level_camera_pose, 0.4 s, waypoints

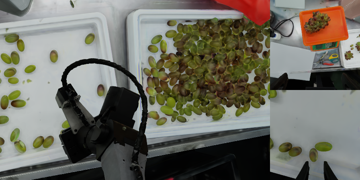R 271 1002 -121, -11 99 -6, 91 12 39, 28. L -300 668 -114, -1 88 47, 100 -2 4, 93. Camera 1054, 39 92 -2, 92 -39 0
R568751220489599494591512539028 L425667221499588547600498504093

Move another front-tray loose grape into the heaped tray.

R566756219488599495592513538029
